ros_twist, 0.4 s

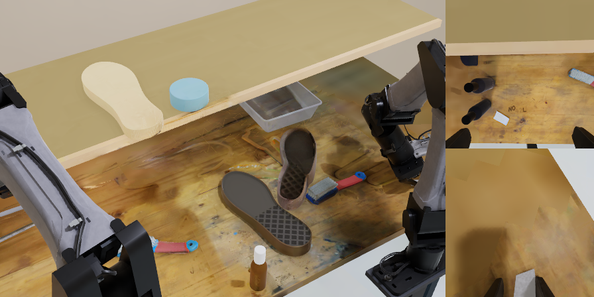R 181 -494 14, -25 -53 -81, -89 45 -2, 30. L 272 360 310, 44 1 -90, 1 -100 -1, 92. Camera -364 356 854, 66 -39 -64, -51 -86 0

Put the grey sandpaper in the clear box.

right_twist: {linear: {x: 0.001, y: 0.000, z: 0.000}, angular: {x: 0.01, y: 0.00, z: -0.01}}
right_gripper: {position: 0.015}
left_twist: {linear: {x: 0.000, y: 0.000, z: 0.000}, angular: {x: 0.00, y: 0.00, z: 0.00}}
left_gripper: {position: 0.092}
